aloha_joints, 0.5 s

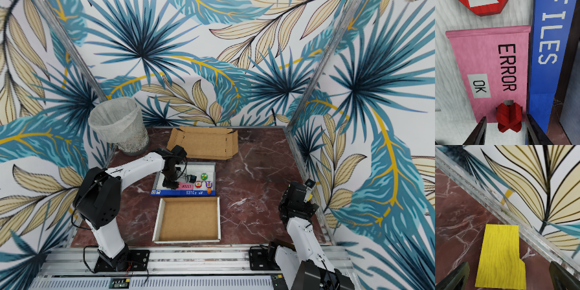R joints -19 57 17 0 31 12, 224 -471 78, 44 -70 -56, -76 -62 18, 89. L joints -29 109 79 -58 -2 66, 312 139 40, 1 2 -100, -100 9 -1, 41. Camera -38 -64 798, 62 -1 -78, -1 -100 1
[-0.505, 1.910, 1.371, -1.011, -0.033, 1.146, 0.44, -0.323, 0.999, 0.298, -0.007, 0.549, 0.212, 0.95]

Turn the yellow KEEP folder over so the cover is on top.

[-0.506, 1.865, 1.537, -1.229, -0.011, 1.145, 0.44, -0.323, 0.999, 0.298, -0.007, 0.549, 0.212, 0.95]
